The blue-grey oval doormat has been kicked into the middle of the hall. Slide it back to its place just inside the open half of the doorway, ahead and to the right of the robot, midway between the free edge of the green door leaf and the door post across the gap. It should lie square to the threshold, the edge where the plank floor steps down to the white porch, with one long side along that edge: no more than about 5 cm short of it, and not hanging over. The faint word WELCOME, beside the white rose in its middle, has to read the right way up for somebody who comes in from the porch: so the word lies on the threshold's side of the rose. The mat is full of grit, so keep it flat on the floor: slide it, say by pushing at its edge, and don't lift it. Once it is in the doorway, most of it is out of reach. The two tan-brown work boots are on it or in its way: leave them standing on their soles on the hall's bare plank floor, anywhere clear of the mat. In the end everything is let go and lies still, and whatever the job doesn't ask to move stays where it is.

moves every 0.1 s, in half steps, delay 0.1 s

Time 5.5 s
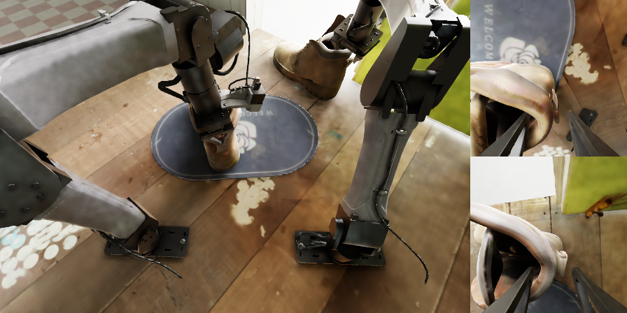C557 R584595401519592535566515426059 L487596326516599499527495404059

R514544523500500500460 L513530513502498498460
R513536517498498500460 L511516511502500498460
R514530501494500498461 L508506499498500498462
R504522500496500504468 L502504494496500498472
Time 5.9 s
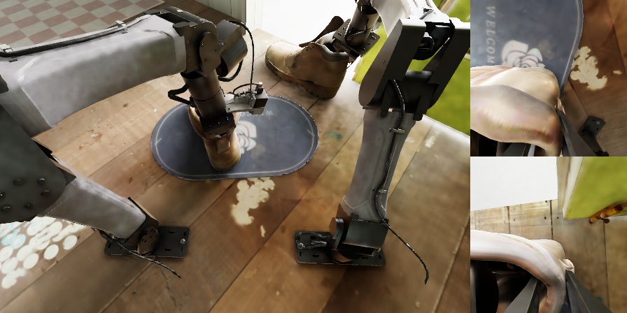C557 R585599404521591537567514427033 L489600329516599502528498404029

R502522500496502506468 L503504492496500498472
R502520500498502506469 L503504492496500498472
R502518500498502506490 L503504492
R502516500 L503504492
